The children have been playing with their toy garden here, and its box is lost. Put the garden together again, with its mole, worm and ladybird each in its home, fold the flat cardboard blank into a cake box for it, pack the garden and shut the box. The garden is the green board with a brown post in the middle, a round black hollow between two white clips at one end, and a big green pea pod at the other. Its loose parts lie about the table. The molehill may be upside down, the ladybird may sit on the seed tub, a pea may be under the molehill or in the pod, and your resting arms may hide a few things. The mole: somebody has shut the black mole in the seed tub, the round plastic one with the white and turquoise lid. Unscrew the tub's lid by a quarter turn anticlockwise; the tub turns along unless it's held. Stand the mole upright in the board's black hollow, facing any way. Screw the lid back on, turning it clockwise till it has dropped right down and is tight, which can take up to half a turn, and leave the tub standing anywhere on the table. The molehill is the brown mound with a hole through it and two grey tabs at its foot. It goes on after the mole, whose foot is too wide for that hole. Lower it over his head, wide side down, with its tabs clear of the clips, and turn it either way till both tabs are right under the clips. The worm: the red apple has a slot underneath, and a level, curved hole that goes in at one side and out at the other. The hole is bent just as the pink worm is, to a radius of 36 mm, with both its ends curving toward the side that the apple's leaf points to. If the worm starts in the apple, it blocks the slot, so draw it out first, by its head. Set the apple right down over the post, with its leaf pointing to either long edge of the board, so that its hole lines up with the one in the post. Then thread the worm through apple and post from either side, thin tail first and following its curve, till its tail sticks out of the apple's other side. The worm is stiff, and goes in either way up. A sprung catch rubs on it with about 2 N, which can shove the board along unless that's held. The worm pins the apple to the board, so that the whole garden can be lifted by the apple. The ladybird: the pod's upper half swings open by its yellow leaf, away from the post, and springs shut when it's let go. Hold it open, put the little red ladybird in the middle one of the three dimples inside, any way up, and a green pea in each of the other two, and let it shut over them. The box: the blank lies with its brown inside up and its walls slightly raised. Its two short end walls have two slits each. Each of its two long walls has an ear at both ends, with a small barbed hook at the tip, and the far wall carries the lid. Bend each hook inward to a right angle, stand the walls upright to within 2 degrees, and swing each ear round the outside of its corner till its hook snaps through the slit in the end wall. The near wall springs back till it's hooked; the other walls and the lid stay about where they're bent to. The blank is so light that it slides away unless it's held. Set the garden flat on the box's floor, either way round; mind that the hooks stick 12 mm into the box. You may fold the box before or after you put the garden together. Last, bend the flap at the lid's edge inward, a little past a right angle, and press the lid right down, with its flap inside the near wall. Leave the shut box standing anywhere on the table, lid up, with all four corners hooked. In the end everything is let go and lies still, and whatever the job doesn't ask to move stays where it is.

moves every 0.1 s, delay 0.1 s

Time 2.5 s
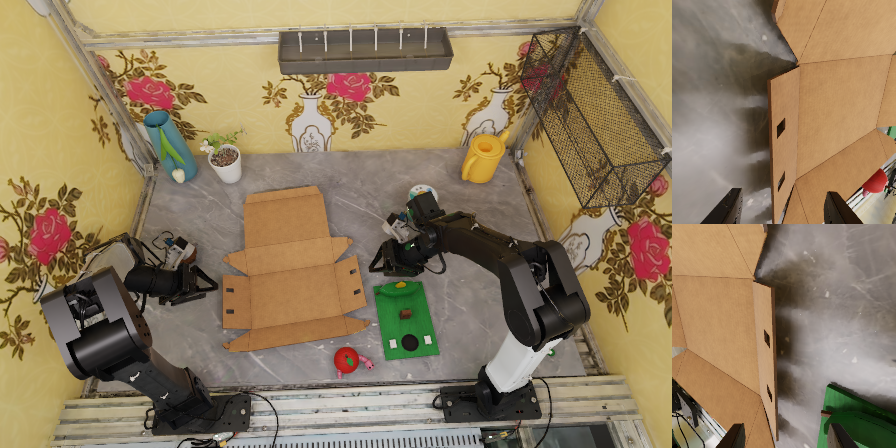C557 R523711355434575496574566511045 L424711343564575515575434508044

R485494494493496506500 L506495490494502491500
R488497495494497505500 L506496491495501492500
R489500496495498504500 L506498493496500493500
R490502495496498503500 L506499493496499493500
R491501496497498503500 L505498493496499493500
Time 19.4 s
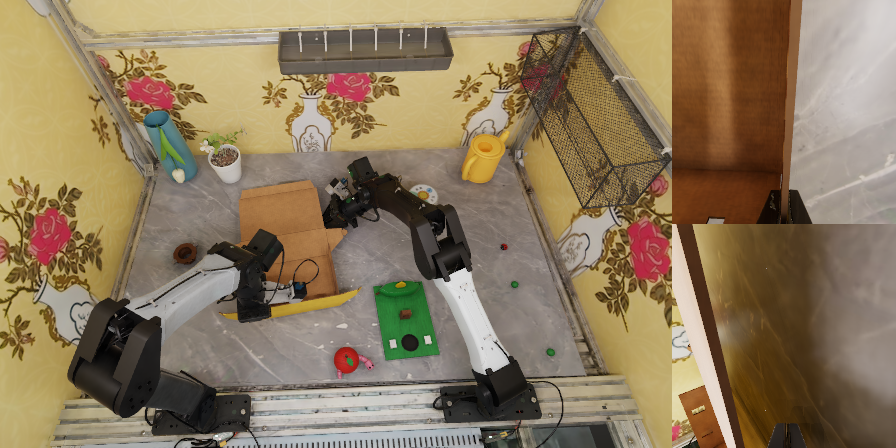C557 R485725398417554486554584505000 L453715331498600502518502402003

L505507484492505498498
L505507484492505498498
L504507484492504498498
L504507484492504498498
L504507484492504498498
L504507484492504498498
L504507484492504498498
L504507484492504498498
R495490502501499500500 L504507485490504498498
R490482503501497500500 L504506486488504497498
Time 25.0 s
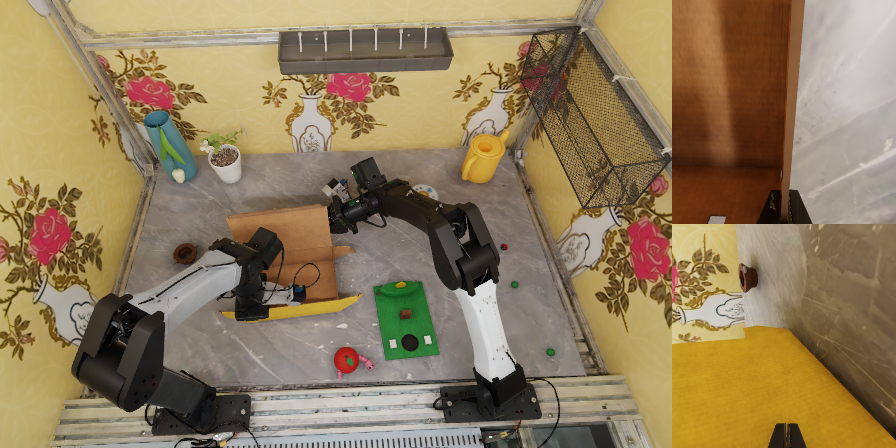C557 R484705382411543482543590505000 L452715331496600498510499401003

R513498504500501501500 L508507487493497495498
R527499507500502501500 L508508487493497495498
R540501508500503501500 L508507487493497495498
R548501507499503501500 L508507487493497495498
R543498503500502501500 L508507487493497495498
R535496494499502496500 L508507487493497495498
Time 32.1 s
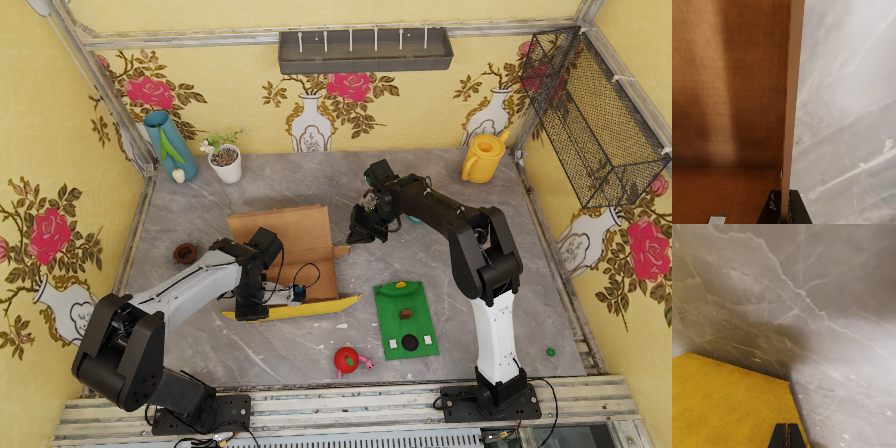C557 R505714376442581494581556482000 L452715331496600498510499401003

R491496475 L508507488493497496498
R489491484 L508507488493497496498
R486493487 L508507488493497495498
R484496488 L508507488493497495498
R483497491 L508507487493497496498
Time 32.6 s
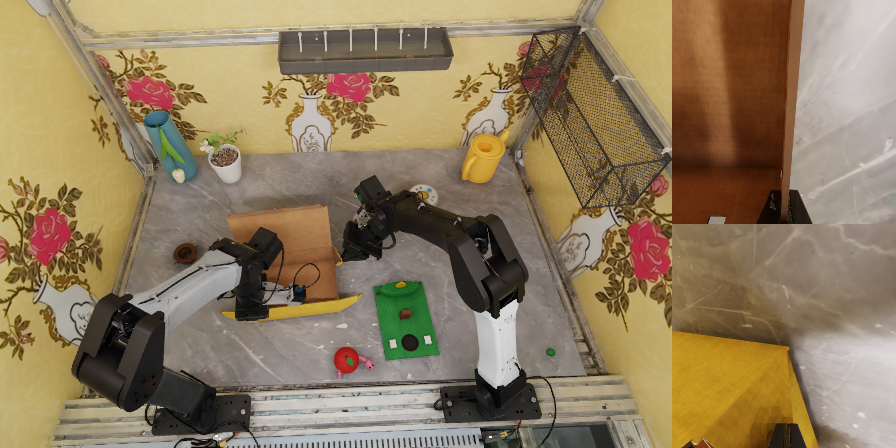C557 R501715366443582492582555481000 L452715331496600498510499401003

R482497492 L508507487493497495498
R483497494 L508507488493497495498
R480497493 L508507488493497495498
R484496495 L508507488493497496498
R485495496 L508507488493497495498
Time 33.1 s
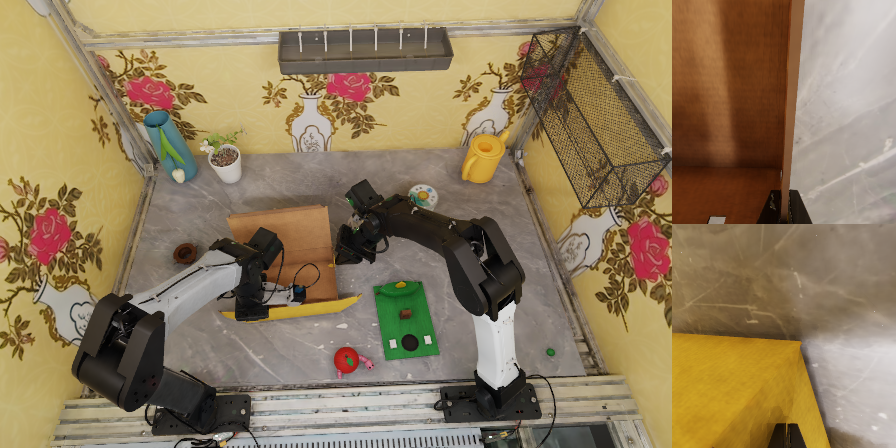C557 R498716364445583493582552479000 L452715331496600498510498401003

R485495496501498503500 L508507488493497495498
R485495496501497503500 L508507488493497495498
R485495496501497503500 L508507488493497495498
R485495496501497503500 L508507488493497495498
R501494496501497504500 L509507488493497495498
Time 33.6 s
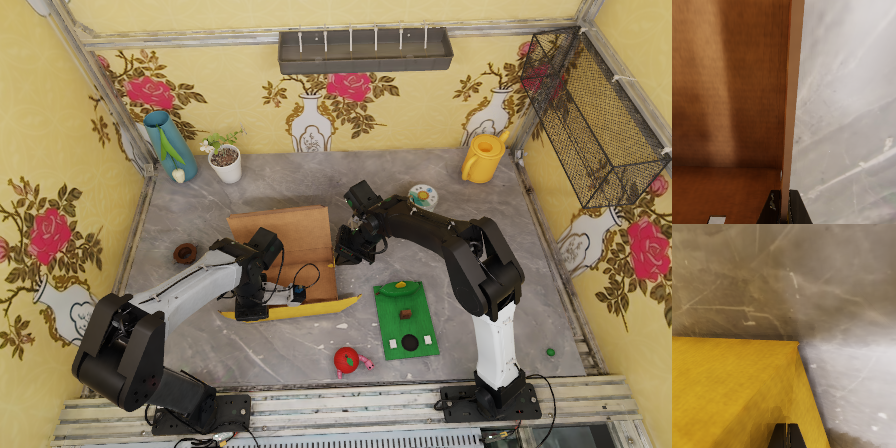C557 R498716364446584494583551478000 L452715331495600498510498401003

R516493495501497505500 L509507488493497495498
R517494495500497505500 L509507488493497495498
R530494492501496504500 L509507488493497495498
R543496494503496501500 L509507488493497495498
R552499493504496499500 L509507488493497495498
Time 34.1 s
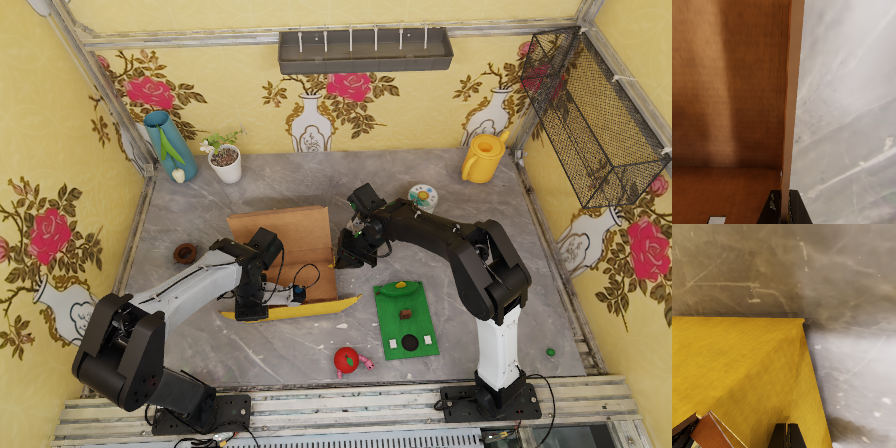C557 R500714360442581491581556482000 L452715331495600498510498401003

R549500486508491498500 L509507488493497495498
R543502476512486498500 L509507488493497495498
R535503468514482498500 L509507488493497495498
R527503471515481499500 L509507488493497495498
R521502481513485499500 L509507488493497495498
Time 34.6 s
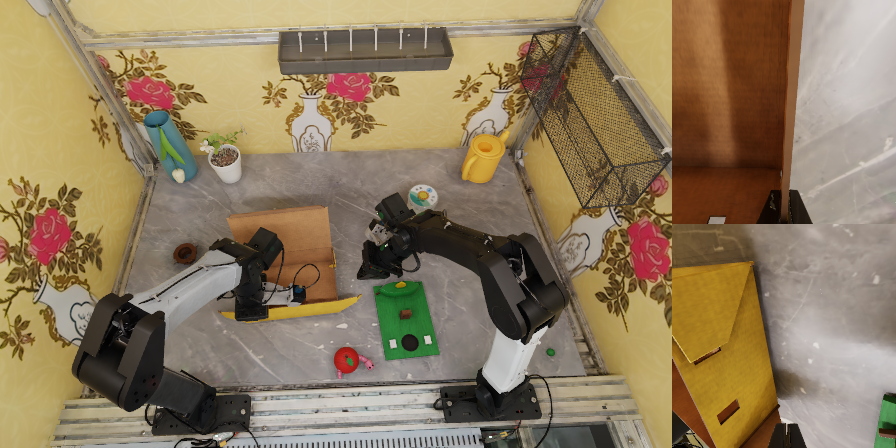C557 R513713352442581492581559500000 L452715331495600498510498401003

R518504485511487498500 L509507488493497495498
R516505485509489498500 L509507488493497495498
R516505486508490497500 L509507488493497495498
R516505488507492497500 L509507488493497495498
R516505491506494497500 L509507488493497495498
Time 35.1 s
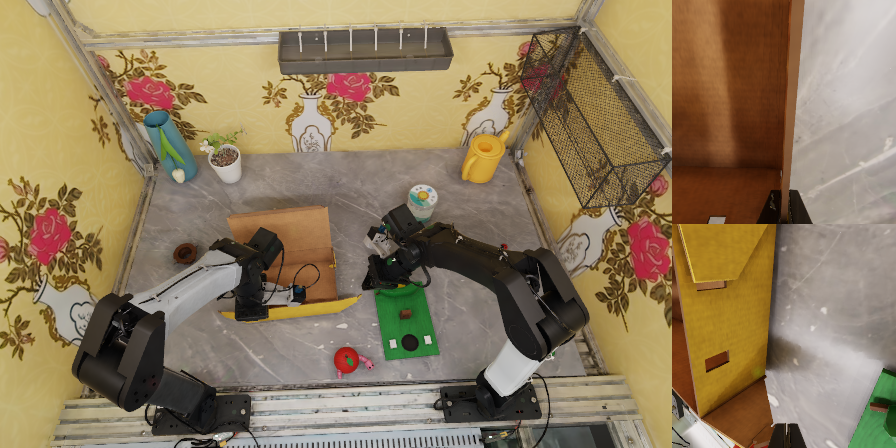C557 R515712345441580492578559521000 L452715331495600498510498401003

R516506493504496497500 L509507488493497495498
R516507493504496496500 L509507488493497495498
R516506492504496496500 L509507488493497495498
R516506491504496496500 L509507488493497495498
R516506494503498496500 L509507488493497495498
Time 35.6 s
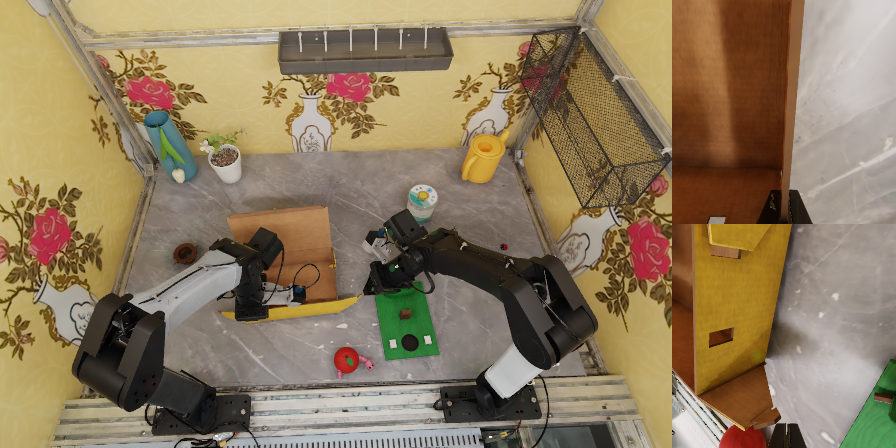C557 R515712342440580492575559530000 L452715331495600498510498401003

R515507498502499496500 L509507488493497495498
R514508500501500496500 L509507488493497495498
R514508500500501496500 L509507488493497495498
R515508500500502496500 L509507488493497495498
R515508499500502495500 L509507488493497495498
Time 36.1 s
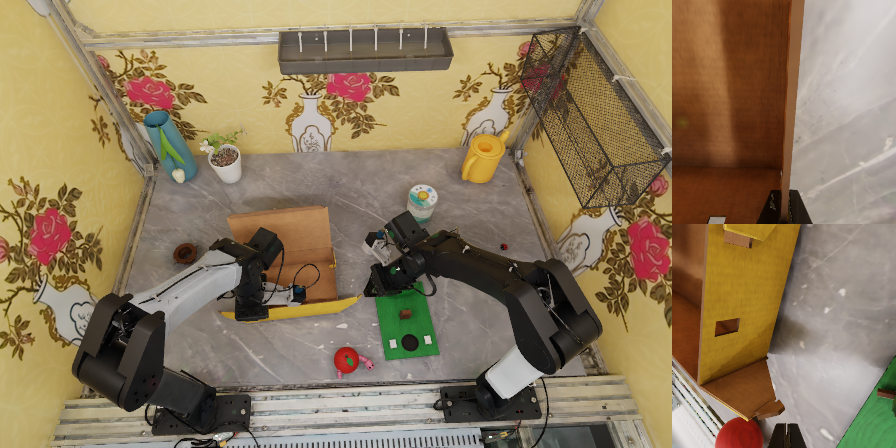C557 R516712341440580492574559533000 L452715331495600498510498401003

R513507500500502496500 L509507488493497495498
R510504502500502496500 L509507488493497495498
R508503502500501497500 L509507488493497495498
R506502500 L509507488493497495498
R503501500 L509507488493497495498
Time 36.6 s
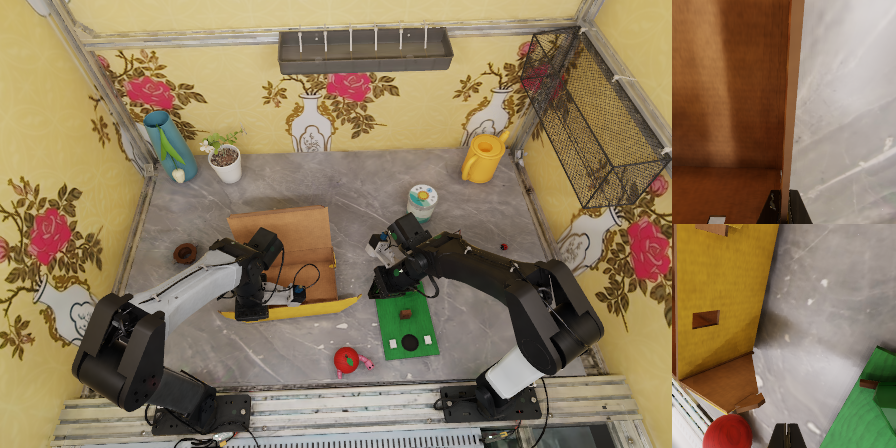C557 R518713341443582493576556533000 L452715331495600498510498401003

L509507488493497495498
L509507488493497495498
L509507488493497495498
L509507488493497495498
R491499502 L509507488493497495498
R484500502 L509507488493497495498
R480500504 L509507488493497495498
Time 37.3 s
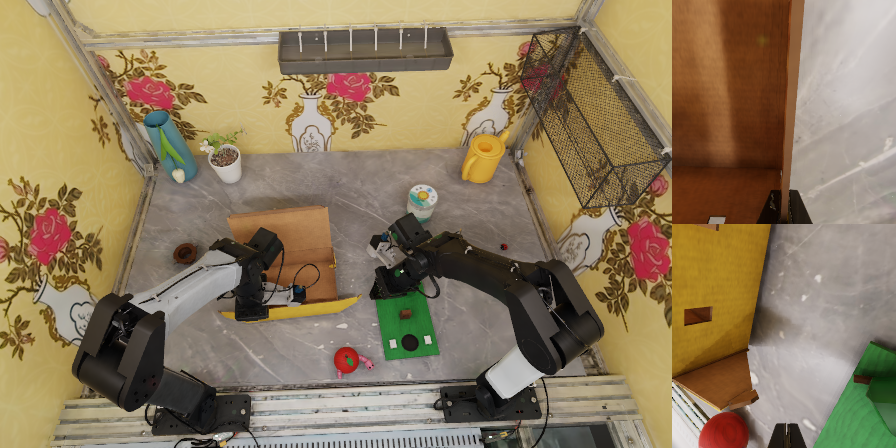C557 R519714340444582492577555533000 L452715331495600498510498401003

R479500505 L509507488493497495498
R480500508 L509507488493497495498
R483501508 L509507488493497495498
R483501508 L509507488493497495498
R483501507 L509507488493497495498
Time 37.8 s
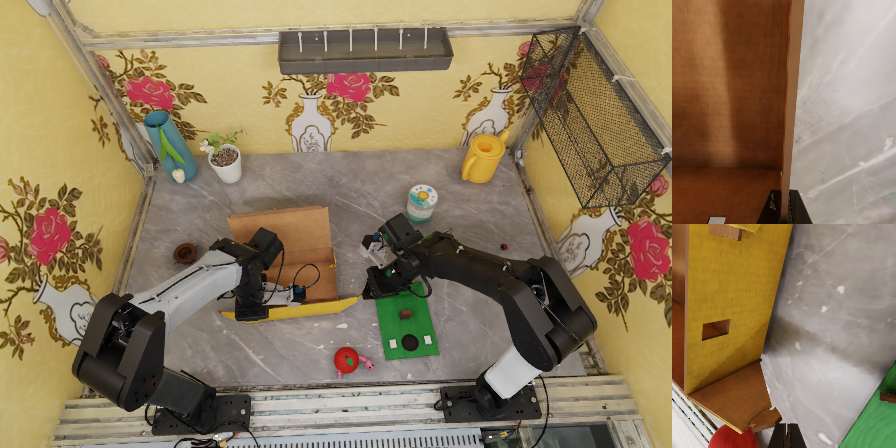C557 R514714341444583493577555534000 L452715331495600498510498401003

R483501506 L509507488493497495498
R482501505 L509507488493497495498
R484500504 L509507488493497495498
R487500504 L509507488493497495498
R490500504 L509507488493497495498
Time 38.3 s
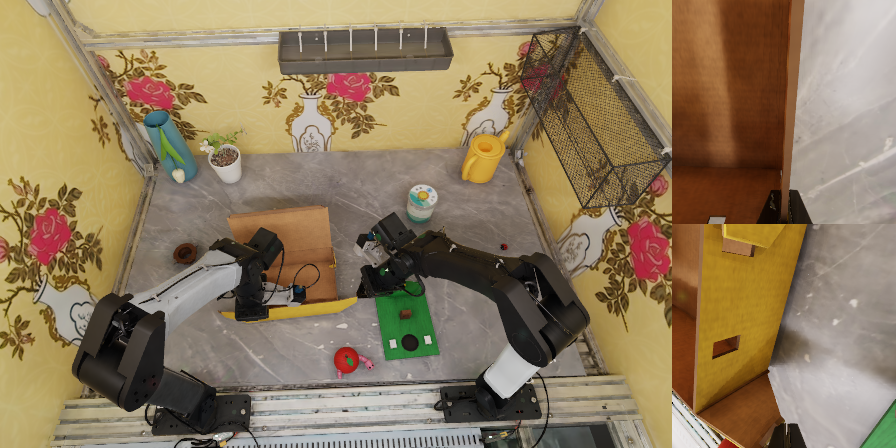C557 R511714341444583493577555533000 L452715331495600498510498401003

R490500504 L509507488493497495498
R490500504 L509507488493497495498
R490500504 L509507488493497495498
R492500504 L509507488493497495498
R496500503 L509507488493497495498
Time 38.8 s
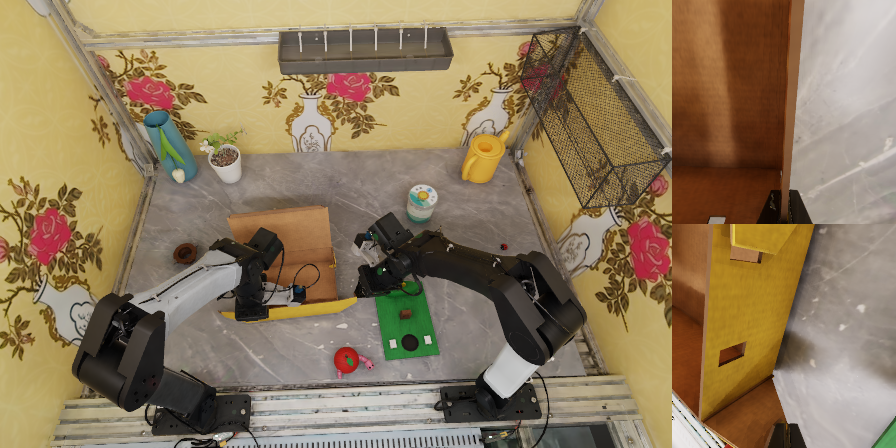C557 R510714342444583493577555533000 L452715331495600498510498401003

R497500502 L509507488493497495498
R498500500 L509507488493497495498
L509507488493497495498
L509507488493497495498
L509507488493497495498
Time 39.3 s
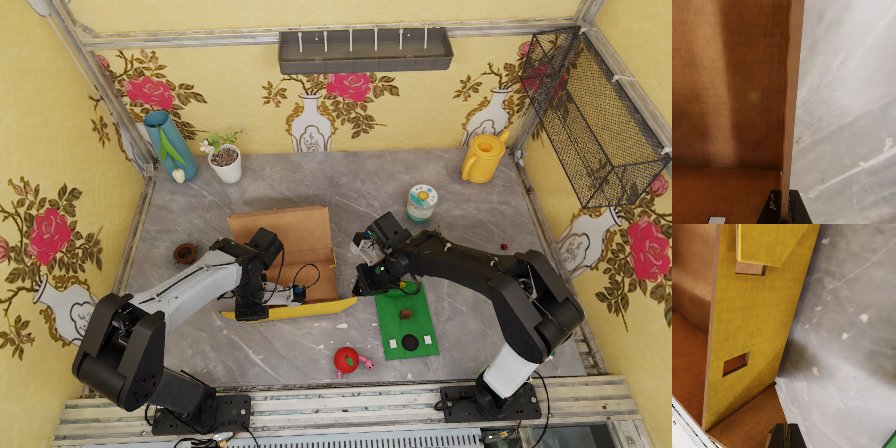C557 R509714343444582493577555533000 L452715331495600498510498401003

L509507488493497495498
R512500496 L509507488493497495498
R525499493 L509507488493497495498
R519500479 L509507488493497495498
R510500464 L509507488493497495498
R498499460 L509507488493497495498
R488499482 L509507488493497495498
R485500508 L509507488493497495498
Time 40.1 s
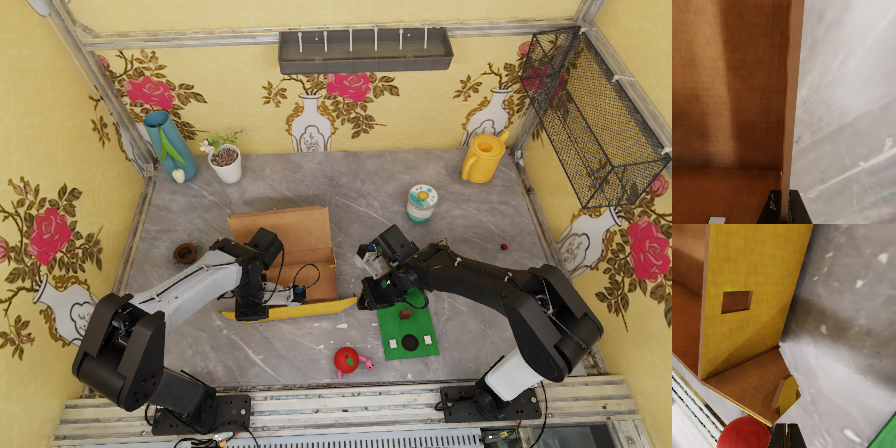C557 R511714333443582491575556535000 L452715331495600498510498401003

R488501525501504499500 L509507488493497495498
R490500532501503499500 L509507488493497495498
R492499528 L509507488493497495498
R492500523 L509507488493497495498
R492500518 L509507488493497495498
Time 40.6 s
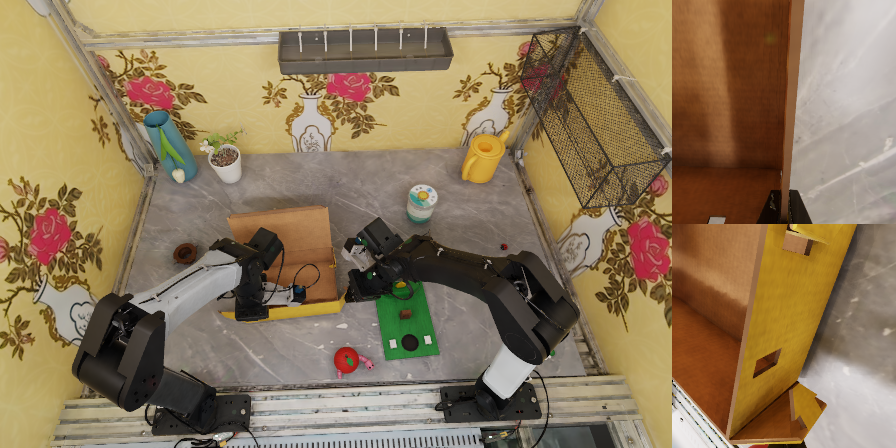C557 R504714339443582491576556533000 L452715331495600498510498401003

R490499516 L509507488493497495498
R488499513 L509507488493497495498
R487499511502502500500 L509507488493497495498
R485498508 L509507488493497495498
R482496507503501502500 L509507488493497495498
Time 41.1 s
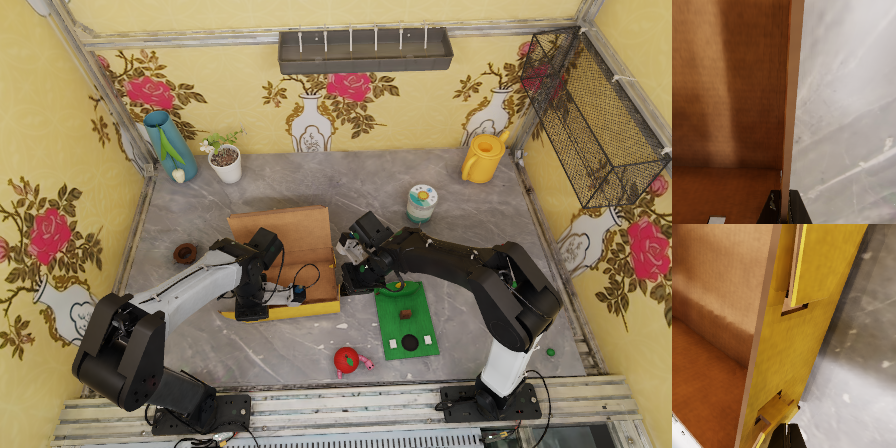C557 R501715343446583491578554531000 L452715331495600498510498401003

R483495506504500503500 L509507488493497495498
R487494506503500504500 L509507488493497494498
R487493505504499505500 L509506488493497494498
R487493505504498505500 L509506488493497494498
R487493505504498505500 L509506488493497494498
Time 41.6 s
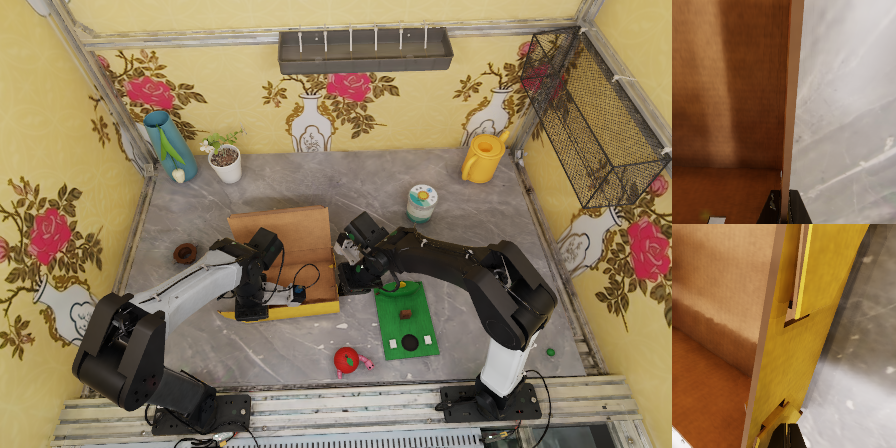C557 R500716343447585491580553529000 L451715331495600498510499401003

R488493505504498505500 L510506488493497494498
R500486507504498505500 L510506488493497494498
R513479510503498505500 L510506488493497494498
R514465512504498505500 L510506488493497494498
R513451513503499504500 L510506488493497494498
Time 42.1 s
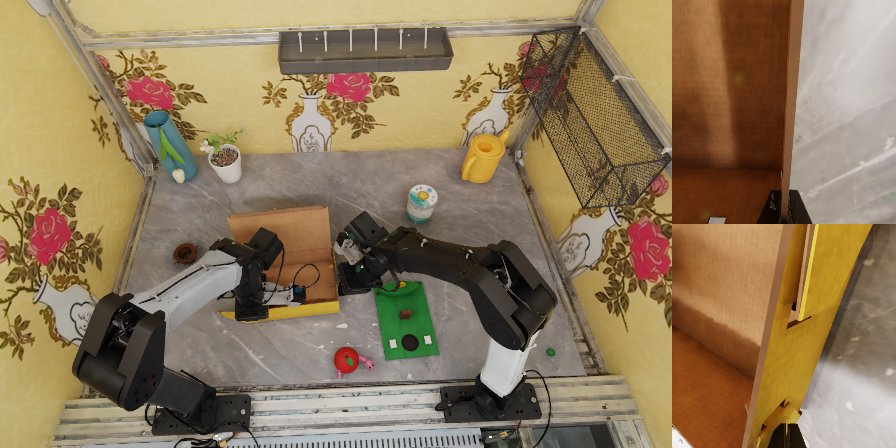C557 R500715345446584492579553531000 L451715331495600498511499401003

R511456508506504496500 L510506488493497494498
R512471499506508487500 L510506488493497494498
R516494493506513479500 L509506488493497494498
R518507493506516474500 L510506488493497494498
R521510498508519473532 L510506488493497494498
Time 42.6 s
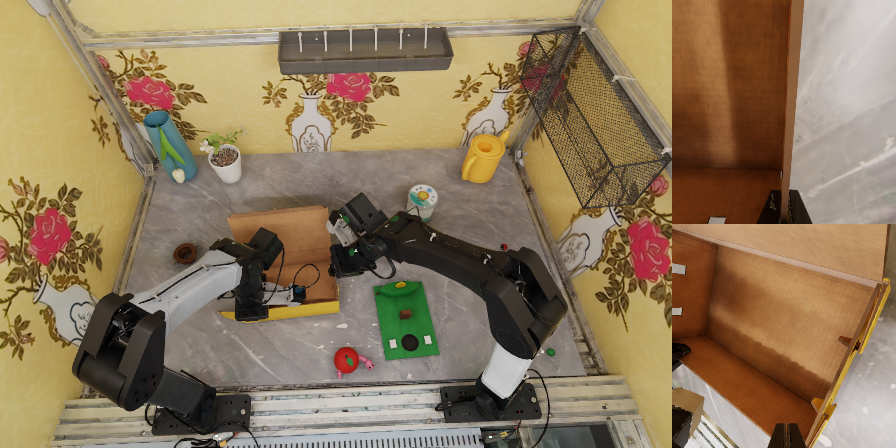C557 R495701349446584504579549536000 L451715331495600498511499401003

R524508504510522473532 L510506488493497494498
R525510508511523472521 L510506488493497494498
R526513508511523471500 L510506488493497494498
R528516508511523470500 L510506488493497494498
R531515508511523470500 L510506488493497494498
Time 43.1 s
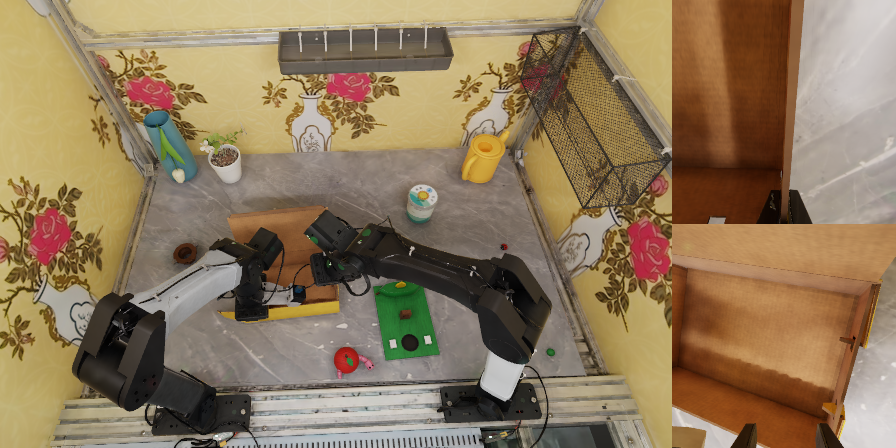C557 R490700348466591525592527528032 L451715331495600498511499401003

R533512508510520474500 L510506488493497494498
R535509508508518477500 L510506488493497494498
R537507507505514481500 L509506488493497494498
R535505506503510484500 L509506488493497494498
R534505505502508486500 L510506488493497494498
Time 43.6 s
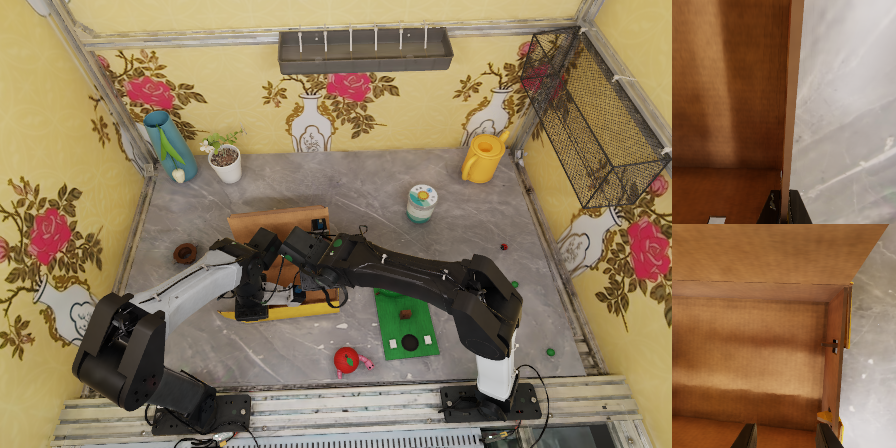C557 R489702349485591538598509516032 L451715331495600498511499401003

R532505503501506487500 L510506488493497494498
R530505503501505488500 L510506488493497494498
R529506502500505488500 L509506488493497494498
R527505501500504489500 L510506488493497494498
R522505500499503491500 L510506488493497494498
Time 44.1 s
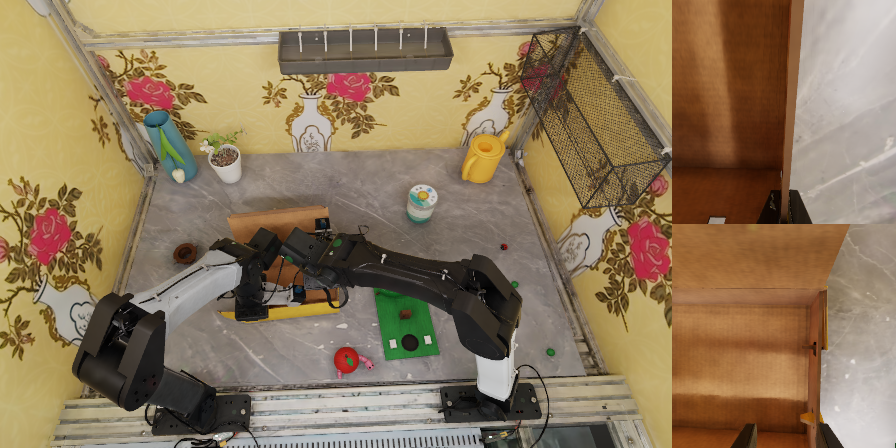C557 R493702350491591541599504513032 L451715331495600498511499401003

R516504499499502494500 L510506488493497494498
R511504500499501496500 L510506488493497494498
R507503500 L510506488493497494498
R503503499 L510506488493497494498
R501502498 L509506488493497494498
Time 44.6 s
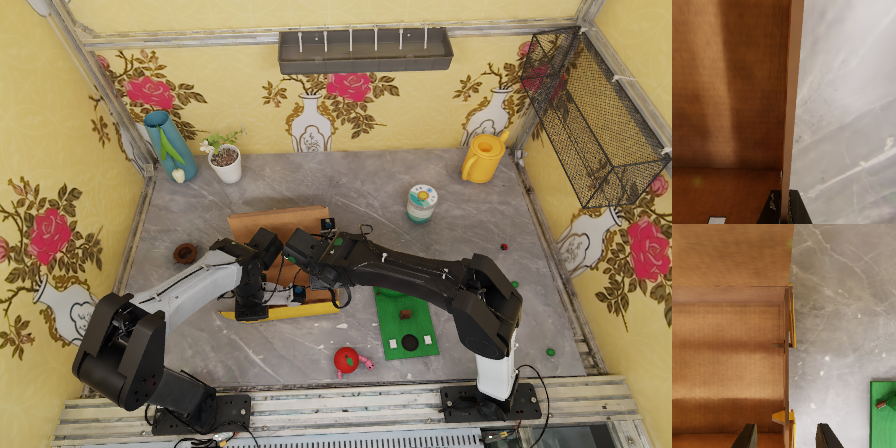C557 R497703350498591541599498510032 L451715331495600498511499401003

L510506488493497494498
L510506488493497494498
L509506488493497494498
L510506488493497494498
L510506488493497494498
L510506488493497494498
L510506488493497494498
L505503494497499497524
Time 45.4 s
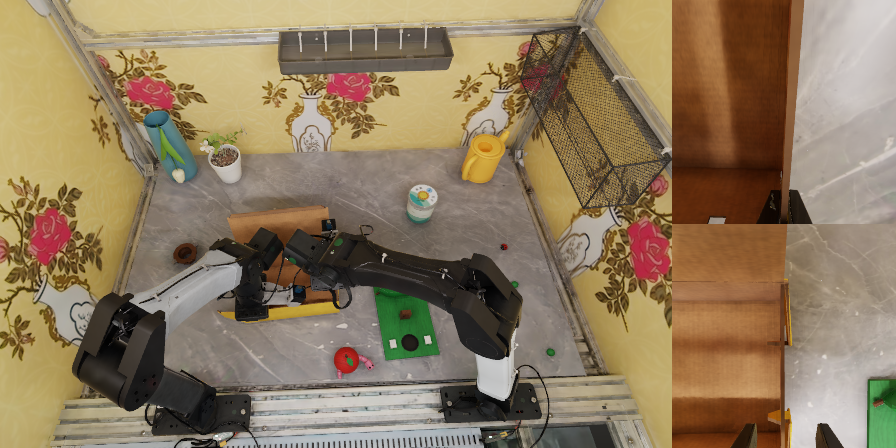C557 R498703350499591541599497510032 L451715331495600498511499401003

L500500500500500500524
R498508504 L499499502501500501517
R498516508 L499495506504498501500
R497522510 L499481506504497500500
R497526513 L499467506504497500500
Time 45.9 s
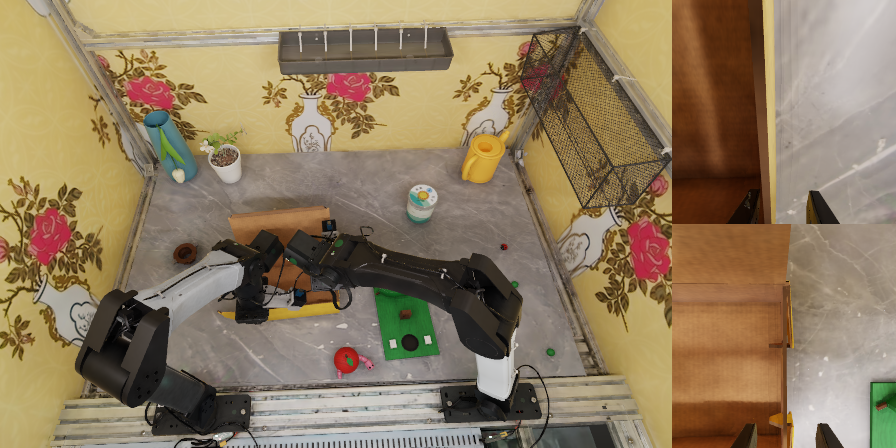C557 R498705351498591541599497510032 L452717329495600494508495400025

R496523511 L495459508502491499500
R496518508 L491456510502485497500
R495511505 L485468507499478495500
R495507503 L481479504496473494500
R497506502 L483485504495471494500
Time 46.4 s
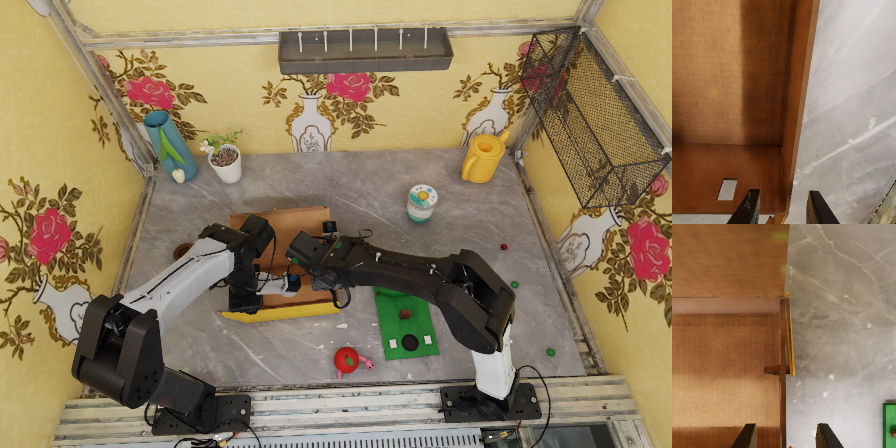C557 R497711354498591542599497510032 L449708332498600492518492402025

R498507501 L485487506496470493500
R498507501 L487488508496470493474
R499507500 L487491508495469493474
R499506500498500500468 L487491509495469493491
R499502500499500500468 L487491510495469492500
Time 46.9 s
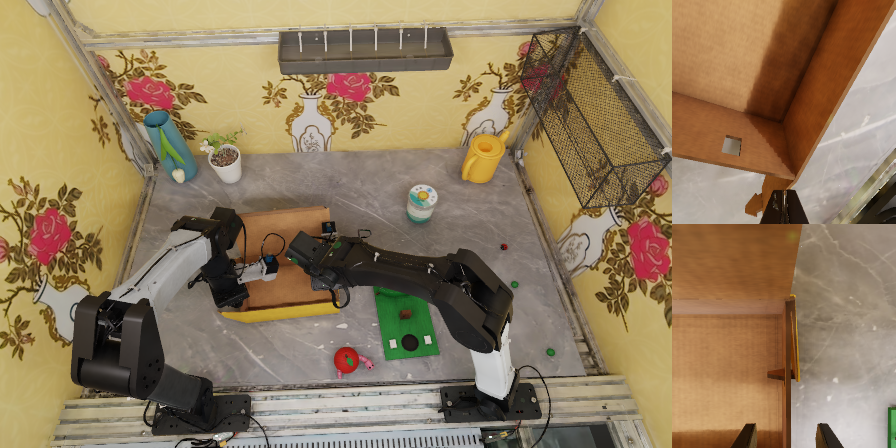C557 R497712354498591541599497510022 L442707333510598485547482414000

R499500500500500500488 L487490510495470492500
L487490510495470493500
L488490510495470493500
L488490510494470493500
R500502501 L487490511494469493500
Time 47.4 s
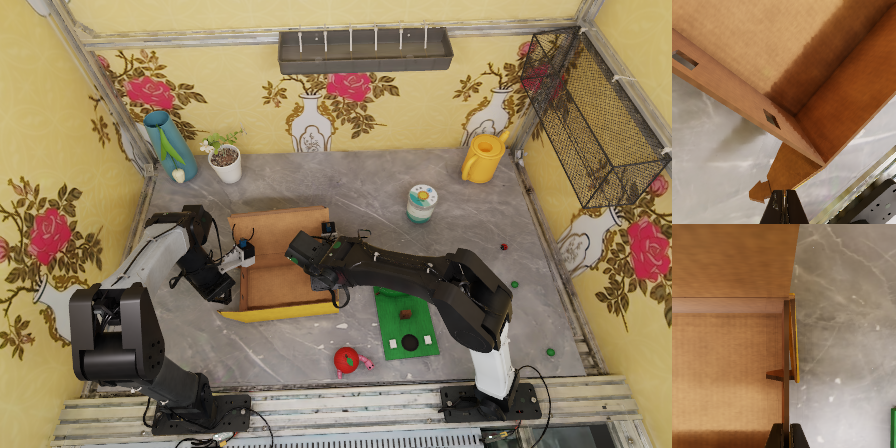C557 R497712354498591541599498510003 L435707335524595483570471435000

R500505502 L486490511494469493500
R500504502 L486490510494470493500
R500504502 L486490510494470493500
R500504502 L486490510493470493500
R500504502 L486490511493469493500
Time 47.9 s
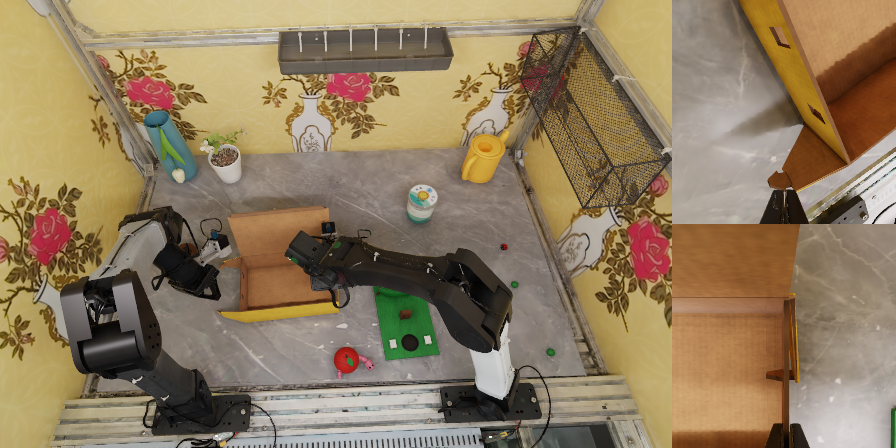C557 R497712354498591541599498510003 L429707337538591486584459464000

R500504502 L486490512493469493500
R500504502 L486491513493469493500
R500504502 L487494518492470493500
R500504502 L488498524492470493500
R500504502 L491503532493472494500
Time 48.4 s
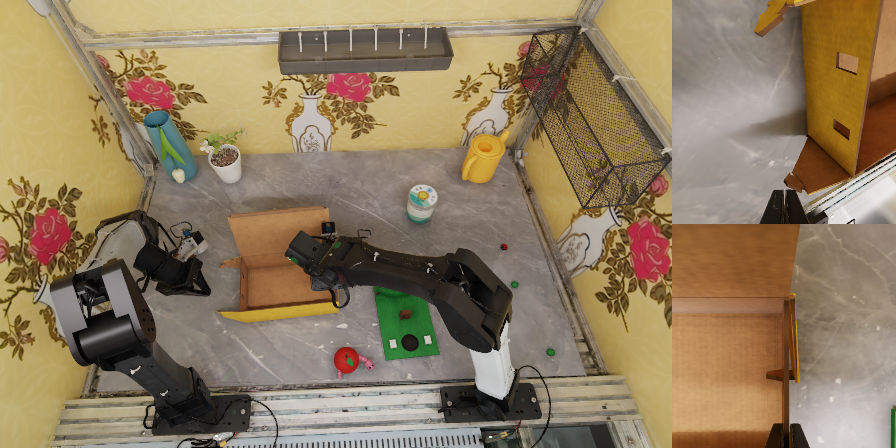C557 R497712354498591541599498510003 L423708341550586492586450497000

R500504502 L493506536495474495500
R500504501 L494506538497477497500
R500504502 L494501531499482498500
R500504501 L494499528499485499500
R500504502 L494498526500486499500
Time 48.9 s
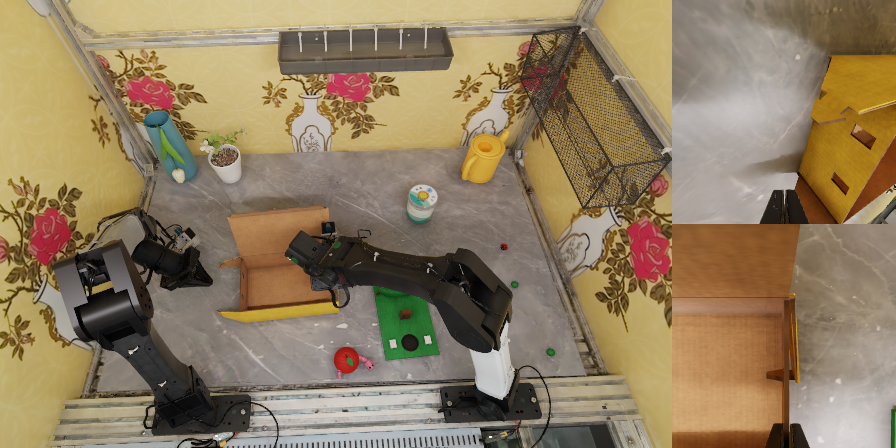C557 R497712354498591541599498510003 L422713350556583497581445520000

R500504501 L494499524500487499500
R500504501 L495499521500488499500
R500504502 L495498520500490500500
R500504502 L495497519500490500500
R500504501 L495496519500491500500
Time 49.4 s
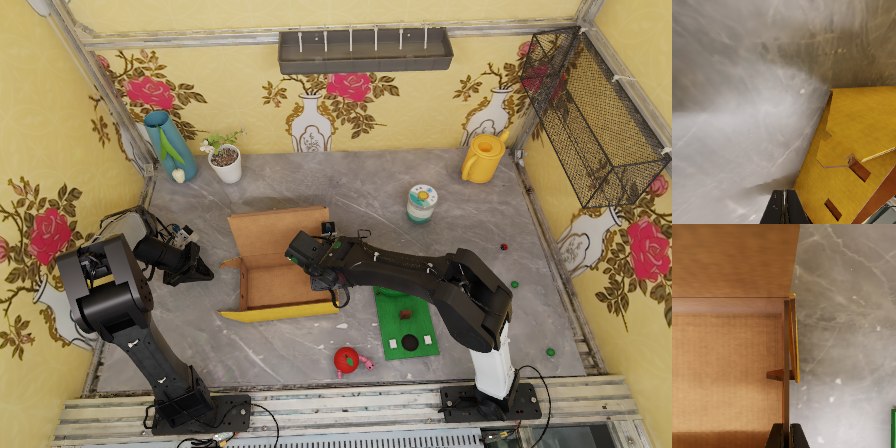C557 R497712354498591541599498510003 L421716355558582500578444528000

R500504501 L496497518500491500500
R500504501 L496497518500492500500
R500504501 L497495515500493500500
R500504501 L497494512501494500500
R500504501 L497493510501494500500
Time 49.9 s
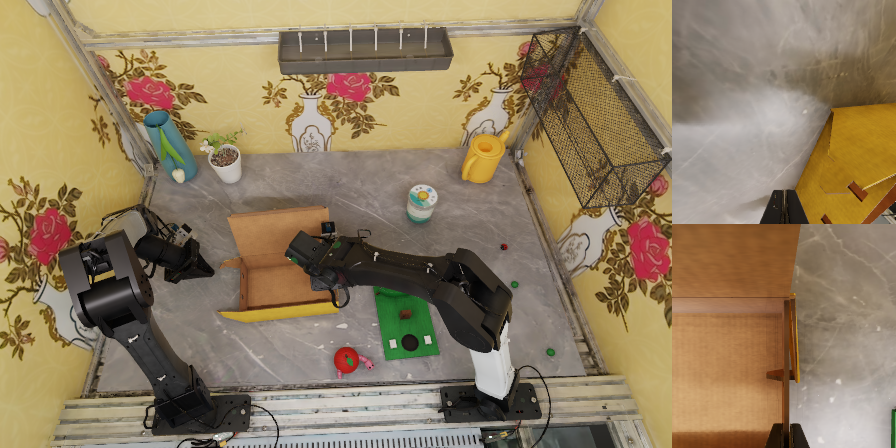C557 R496712354498591541599498511003 L421717358558581502577444532000

R500504501 L497492510501495500500
R500504501 L498492509501495501500
R500504501 L497493509501495501500
R500504501 L498494507501496501500
R500504501 L498494505
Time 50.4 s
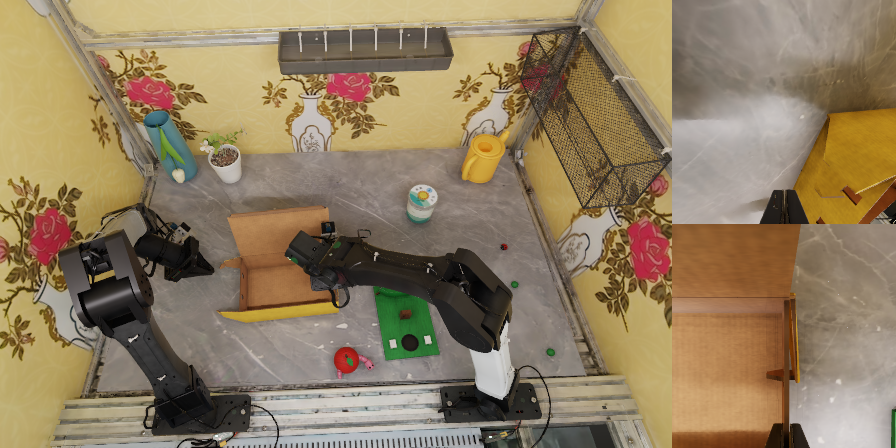C557 R496712354498591541599498511003 L420717359558581504576444534000

R500504501 L499495504
R500504501 L499496502
R500504501 L499497501
R500504501 L500497500
R500504501 L500497500
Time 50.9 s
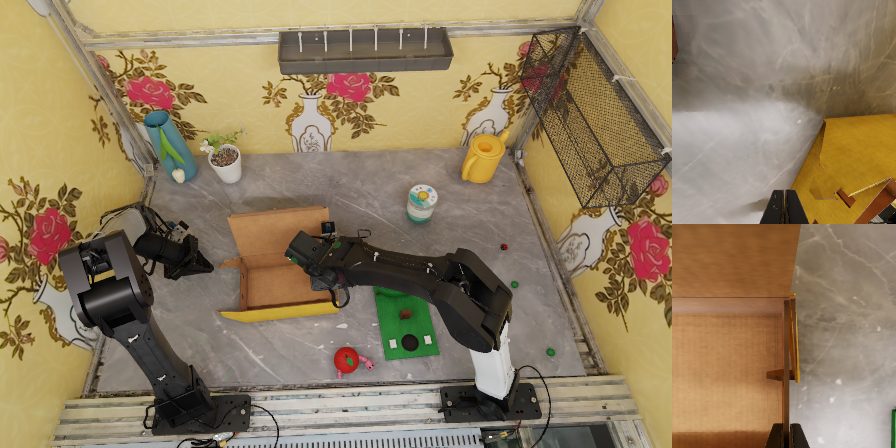C557 R496712354497591541599498511003 L420716360558581505575444536000

R501504501 L500497500
R501504501 L500498500
R500504501
R500504501
R501504501
R501504501
R501504501 L508502499499501499500
R501504501 L514503499
R501504501 L517503499499502499500
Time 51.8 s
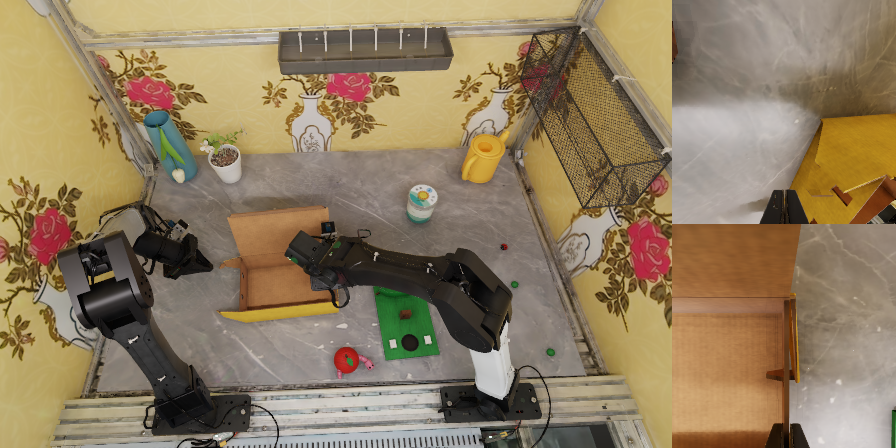C557 R496712354497591541599498511003 L420715361558581506575444535000

R501504501 L516503498
R501504501 L513503497
R501504501 L511503496498499498500
R501504501 L511502496498498497500
R501504500 L512502496499498497500
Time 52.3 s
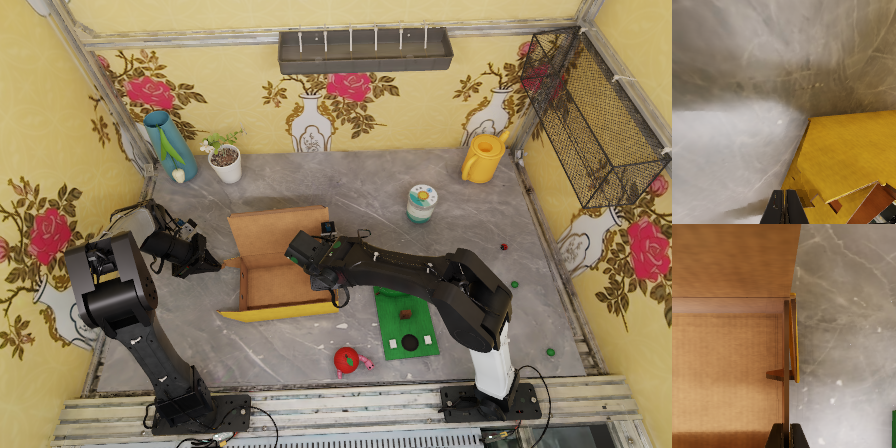C557 R496712354497591541599498511003 L425716361558581504576444533000

R501504500 L512502496499498497500
R501504501 L512501496499498497500
R501504500 L509501497499499497500
R501504500 L507502497
R501504500 L505502497
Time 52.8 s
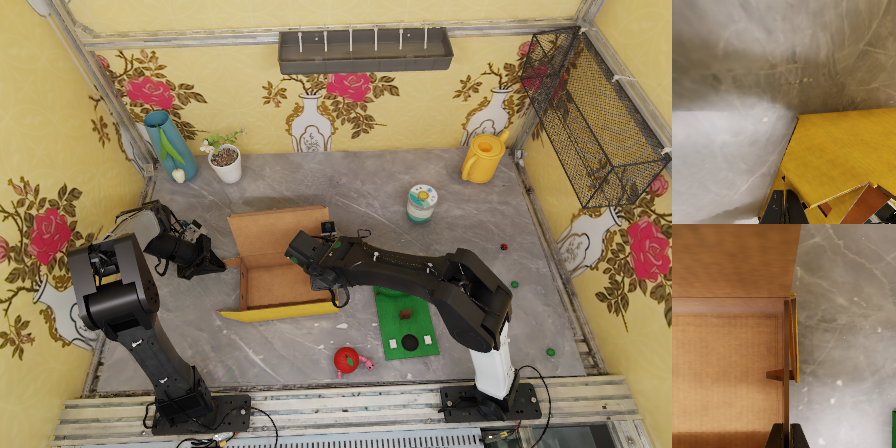C557 R496712354497591541599498511003 L428715360559580505575443533000

R501504500 L504502497
R501504500 L504502497
R501504500 L504502497
R501504500 L504502497
R501504500 L503501498
R501504500
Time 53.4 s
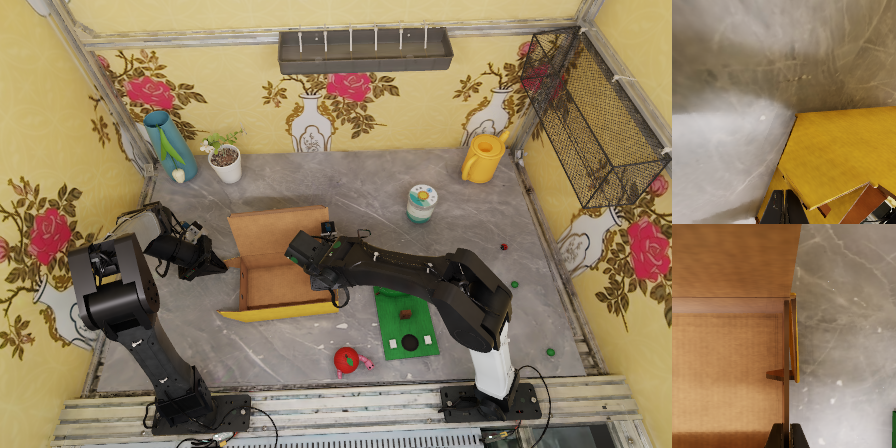C557 R496712354497591541599498511003 L429716360561579505573441534000

R501504500
R501504500
R501504500
R501504500
R501504500 L487501503500500502500
R501504500 L475501506500501504500
R501504500 L482500520500501503500
R501504500 L491502532
R501504500 L502507530497501501500
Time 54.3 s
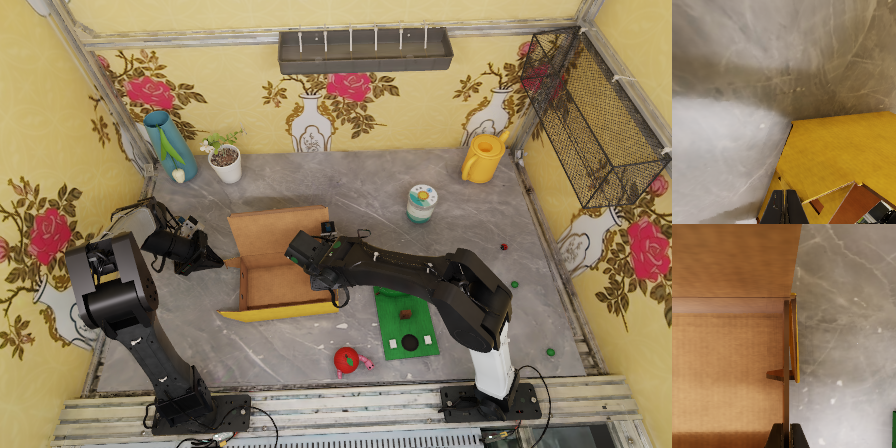C557 R496712354497591541599498511003 L426714365560579508574441533000

R501504500 L512509507494500499500
R501504500 L518508486494499497500
R501504500 L515507474494498497500
R501504500 L510503472497498498500
R501504500 L509497481501498499500
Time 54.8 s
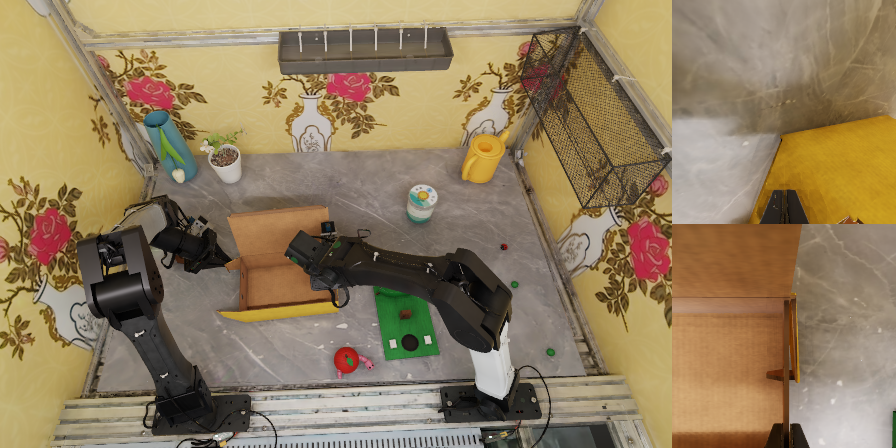C557 R496712354497591541599498511003 L431717364563578504572441536000

R501504500 L510497484501499498500
R501504500 L513499488
R501504500 L516500490499499497500
R501504500 L518500492
R501504500 L518499495
